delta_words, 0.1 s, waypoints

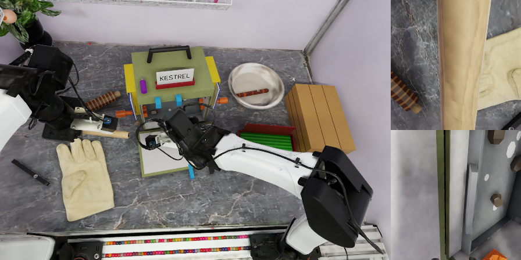R 28 647 328, -9 74 67, -18 -67 72, 21. L -249 563 270, 1 99 16, -8 16 -98, 19. Camera 734, 8 89 45, 100 -9 0

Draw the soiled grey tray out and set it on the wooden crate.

R left 14 down 1 away 15 tipaway 1 ccw 1 tipleft 3 close 1 L tipaway 0 close 14
